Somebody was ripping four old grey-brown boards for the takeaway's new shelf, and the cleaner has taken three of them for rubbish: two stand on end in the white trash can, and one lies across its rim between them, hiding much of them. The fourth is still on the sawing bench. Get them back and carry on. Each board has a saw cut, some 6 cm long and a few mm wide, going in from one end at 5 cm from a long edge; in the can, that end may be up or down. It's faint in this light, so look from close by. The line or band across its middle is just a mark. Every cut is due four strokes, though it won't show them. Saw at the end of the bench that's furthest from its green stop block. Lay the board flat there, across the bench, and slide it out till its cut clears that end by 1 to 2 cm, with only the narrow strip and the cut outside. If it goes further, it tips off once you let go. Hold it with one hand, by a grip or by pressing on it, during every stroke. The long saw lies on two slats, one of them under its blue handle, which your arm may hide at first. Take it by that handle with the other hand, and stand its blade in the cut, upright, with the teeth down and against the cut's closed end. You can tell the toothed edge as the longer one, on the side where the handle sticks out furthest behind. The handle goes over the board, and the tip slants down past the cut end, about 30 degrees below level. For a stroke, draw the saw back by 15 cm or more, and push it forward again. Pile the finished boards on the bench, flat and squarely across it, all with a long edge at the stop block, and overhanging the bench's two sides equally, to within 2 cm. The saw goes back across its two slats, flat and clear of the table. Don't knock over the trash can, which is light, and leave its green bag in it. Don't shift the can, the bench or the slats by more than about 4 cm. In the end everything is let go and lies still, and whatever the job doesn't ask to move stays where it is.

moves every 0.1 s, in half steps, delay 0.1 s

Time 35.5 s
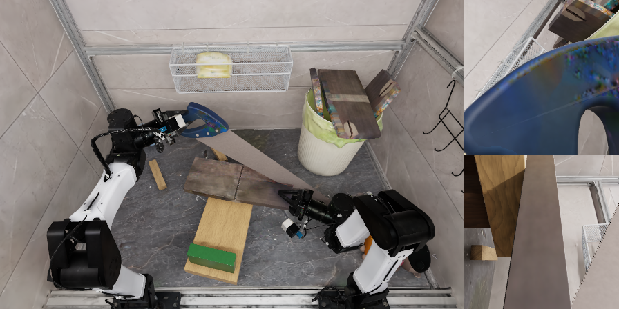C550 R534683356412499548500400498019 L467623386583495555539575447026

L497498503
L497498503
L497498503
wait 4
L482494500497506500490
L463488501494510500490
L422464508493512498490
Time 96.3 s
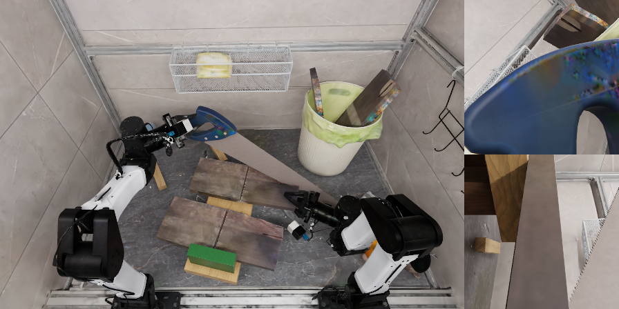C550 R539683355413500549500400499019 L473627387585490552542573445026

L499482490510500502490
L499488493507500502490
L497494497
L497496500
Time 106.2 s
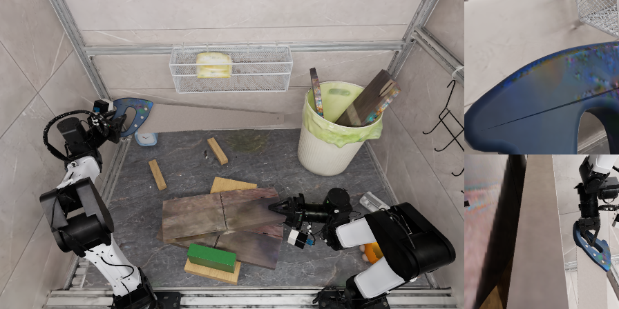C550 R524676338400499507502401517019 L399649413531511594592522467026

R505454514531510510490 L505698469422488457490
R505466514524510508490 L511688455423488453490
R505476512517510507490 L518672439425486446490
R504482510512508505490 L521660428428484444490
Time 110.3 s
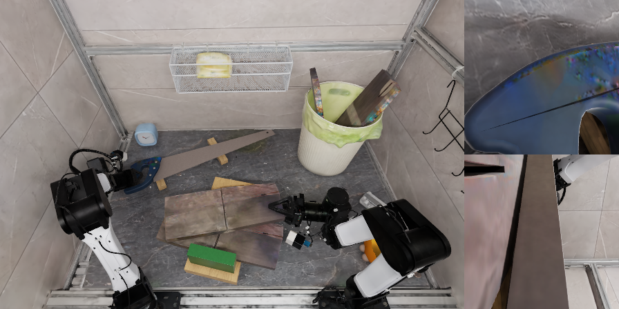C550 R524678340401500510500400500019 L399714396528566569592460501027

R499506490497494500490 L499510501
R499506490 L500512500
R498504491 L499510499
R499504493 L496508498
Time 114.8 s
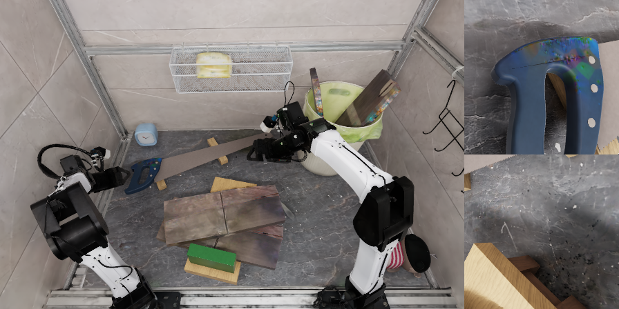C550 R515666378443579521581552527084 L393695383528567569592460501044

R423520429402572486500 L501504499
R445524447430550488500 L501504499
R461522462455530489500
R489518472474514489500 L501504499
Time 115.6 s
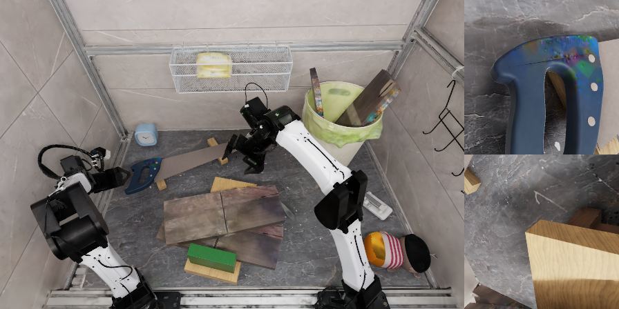C550 R497665372447585503581552473085 L394695382528567569592460502044

R508516485493496493500
R508516488496496493500
R505514490497496494500
R503510495
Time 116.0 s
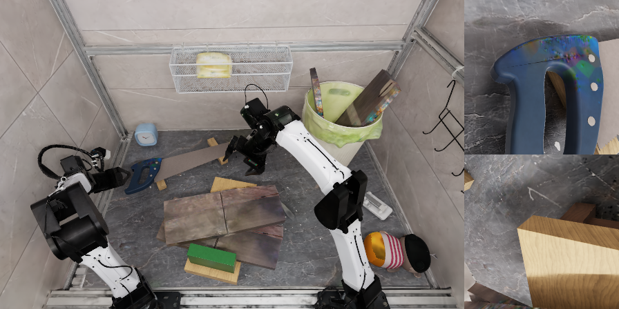C550 R498666370449586500582549472085 L394695382528567569592460502044

R503510497
R503508500
R501506501
R501504501
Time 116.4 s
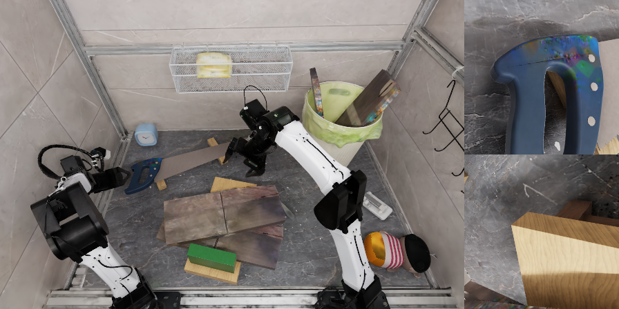C550 R498667369450586499583548473085 L394695382528567569592460502044

hold
hold
R498494504
R498492504
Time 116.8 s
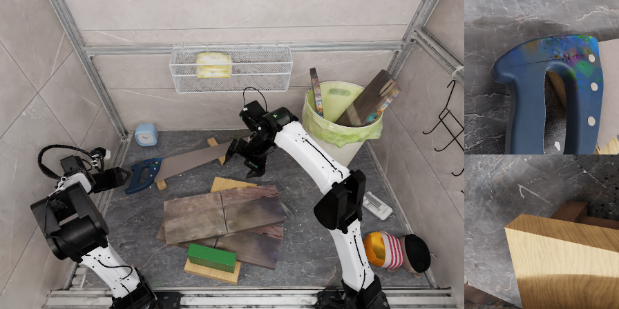C550 R499668369451587499584547473085 L394695382528567569592460502044

R498492504
R498494504
R497492503
R497494503
R497494503
R499496501
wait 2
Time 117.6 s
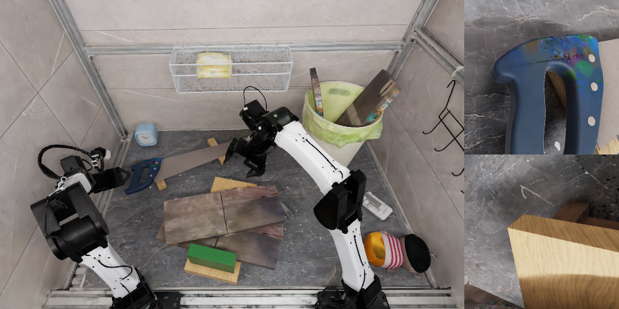C550 R499667369450587499584548473085 L394695382528567569592460502044

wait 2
R501522499498500491500
R506542497495502483500
R503564495491502478500
R503578492487500474500
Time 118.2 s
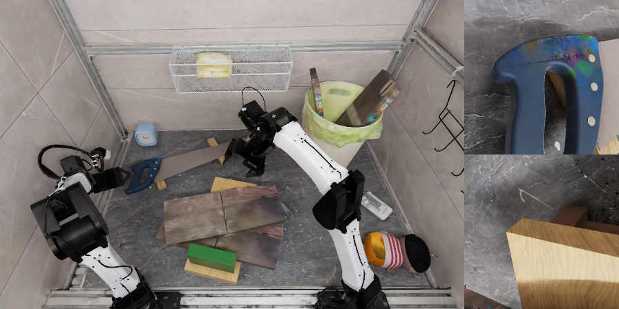C550 R498669370453588500585546474085 L394695382528567569592460502044

R503564492487502479500
R506544492489502485500
R508518482491504490500
R507504475491504492500
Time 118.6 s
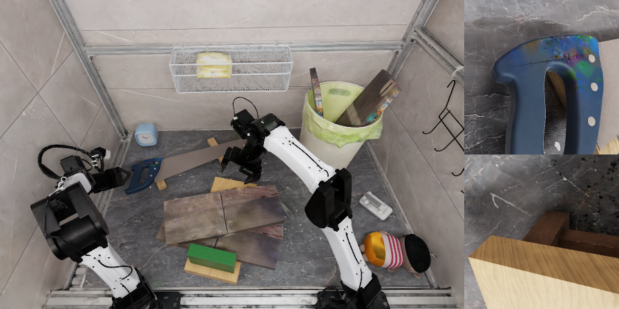C550 R497678369460591495589538473085 L394695382528567569592460502044

R506500452487504488500
R504496432485504484500
R513496421486504475500
R525494416488506468500
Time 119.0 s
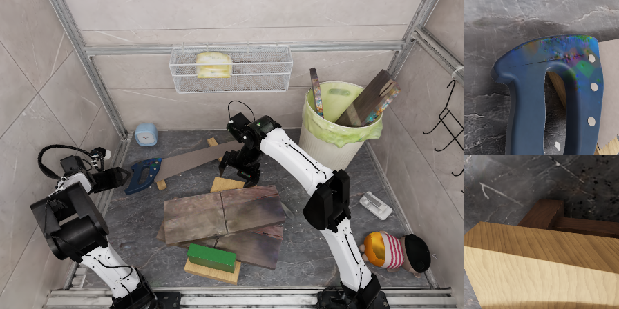C550 R495679365465594494591532473085 L394695382528567569592460502044

R527492404485504471500
R529492394480504475500
R530496393476504479500
R533500398476504482500
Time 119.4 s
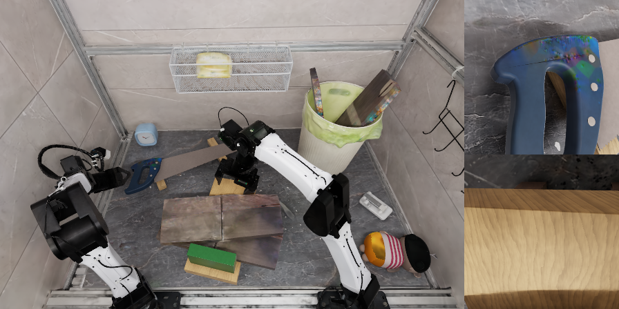C550 R496678356473596494593524473085 L394695382528567569592460502044

R532502410477504483500
R530504414478504482500
R529506415477504480500
R527508414477504480500
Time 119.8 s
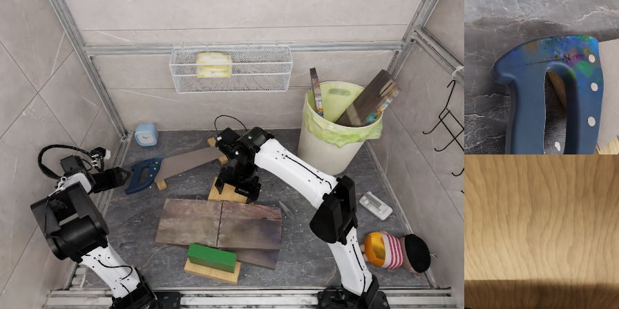C550 R497678348478597491594519472085 L394695382528567569592460502044

R523508415476504482500
R518508415473504484500
R513506419474502486500
R511508413471502486500
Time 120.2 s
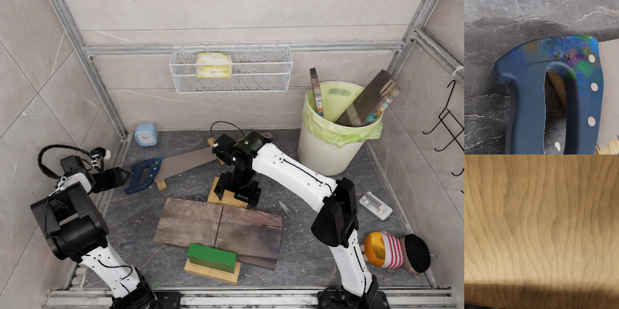C550 R497679345482598491595515472085 L394695382528567569592460502044

R511508413470500487500
R511508413468502488500
R510508416468502491500
R510508418468502491500
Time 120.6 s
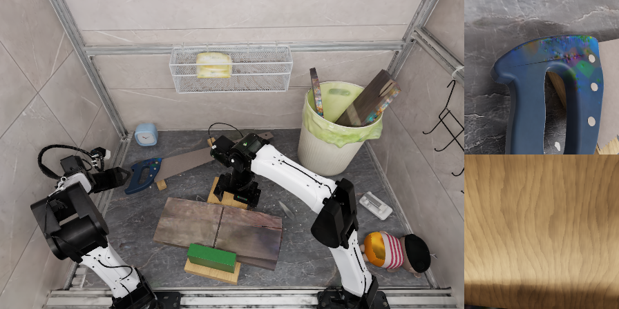C550 R497679344484598492595513472085 L394695382528567569592460502044

R510508418468502491500
R510508418468502491500
R510508418468502491500
R510508418467502490500
R513508416466506492500
R513508413468510494500
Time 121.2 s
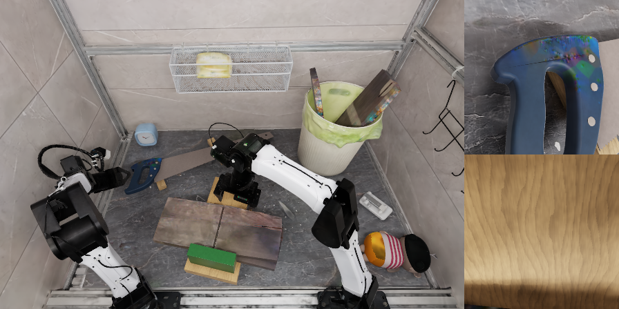C550 R497679344484598492595514472085 L394695382528567569592460502044

R518508409466514492500
R522510402465514491500
R524508404465512491500
R524506406465508491500
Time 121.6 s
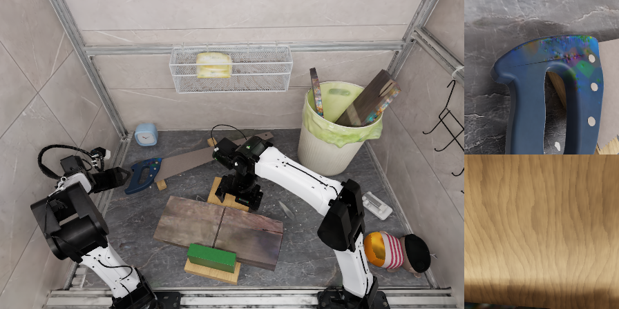C550 R499679342483598494594514468085 L394695382528567569592460502044

R521506409465506491500
R521508406462504491500
R521508406461504489500
R521508406461504489500
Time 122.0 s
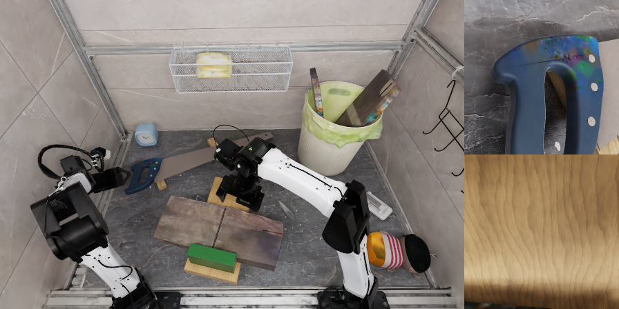C550 R499679342481598496593516466085 L394695382528567569592460502044

R521508406461504489500
R521508406461504489500
R521508406460502488500
R519508405460502488500
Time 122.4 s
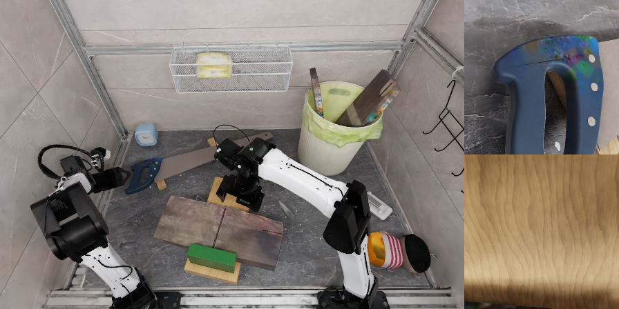C550 R499679342481598496593517466085 L394695382528567569592460502044

R521508406460502488500
R521506428465496488500
R523502447468490488500
R517496474474488491500
R514492501479486495500
R512476513487490506500
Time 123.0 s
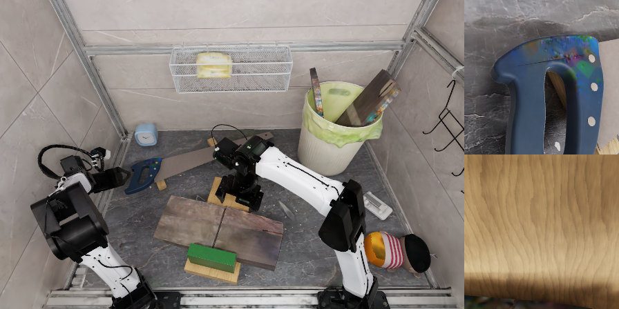C550 R498678342482598491594514470085 L394695382528567569592460502044

R513460523494494514500
R531438531508494517495
R537416539520492522495
R570418563547488504500
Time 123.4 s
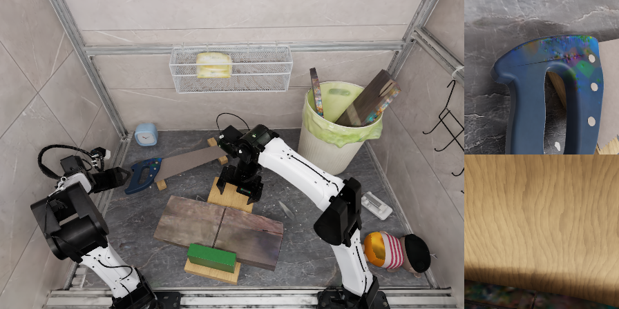C550 R499673347475597492594522473082 L394695382528567569592460502044

R597412588573486491500
R614412607592484480500
R625418619599484470500
R625414627604486466500
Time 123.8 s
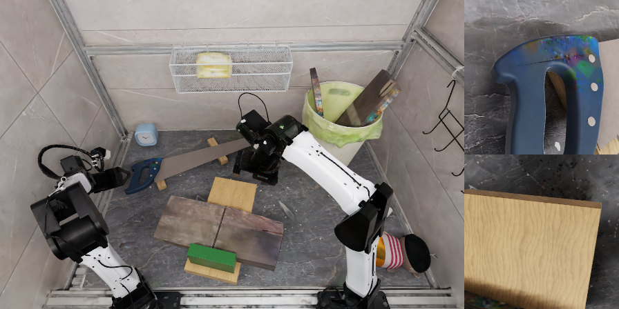C550 R511661358476595520595527488081 L394695382528567569592460502044

R623408632605488465500
R623398629608490462500
R622386627610494461500
R621376623611498459500
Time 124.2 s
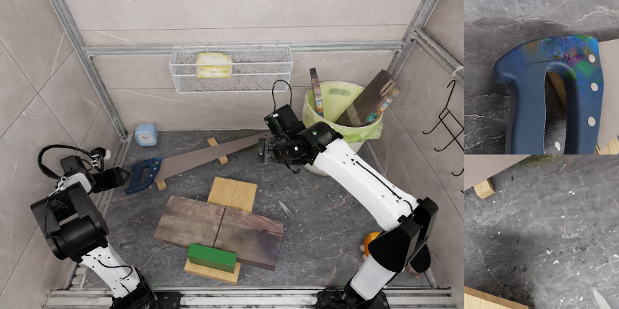C550 R530651375487578561599512505081 L394695382528567569592460502044

R619368621611500459500
R615366617610504458500
R611362610610506458500
R596378602600504459500
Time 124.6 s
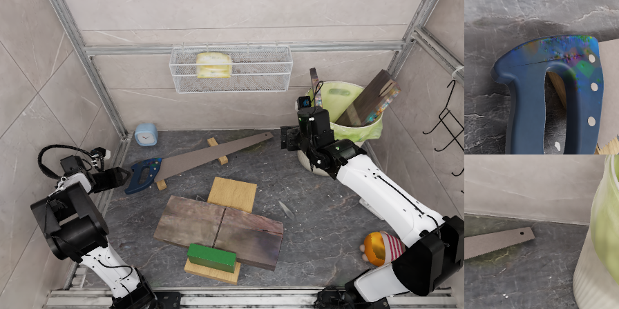C550 R551640394500539592599485506081 L394695382528567569592460502044

R588392593590504463500
R564430572564502472500
R544476555538502482500
R520492528520498490500
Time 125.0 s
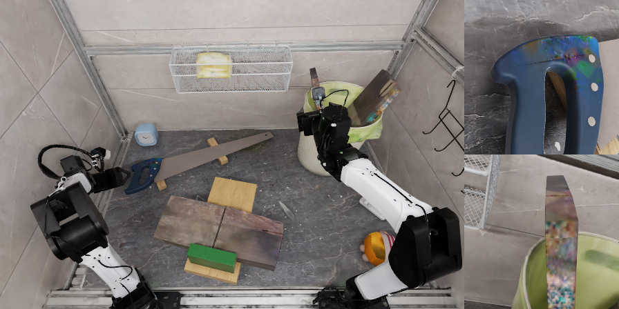C550 R564632407508510599595470495081 L394695382528567569592460502044

R508490512513498496500
R503486500510498499500
R506490500508498500500
R507496499
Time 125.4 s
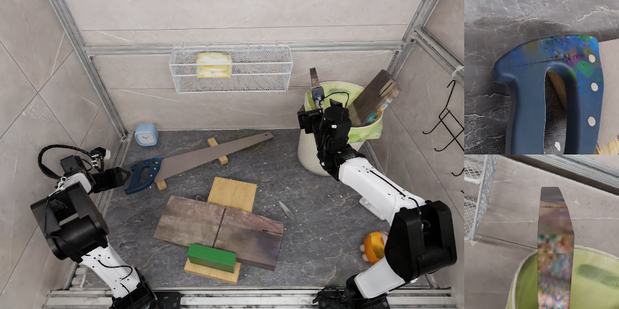C550 R565632409508505600594467495081 L394695382528567569592460502044

R507498499
R506500497
R503498497
R501496499
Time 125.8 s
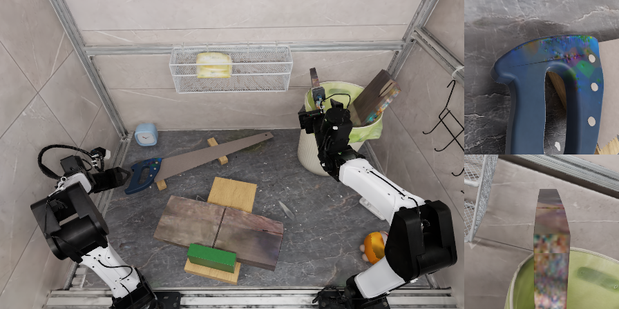C550 R565632410507504600594467495081 L394695382528567569592460502044

R501496499
hold
hold
hold
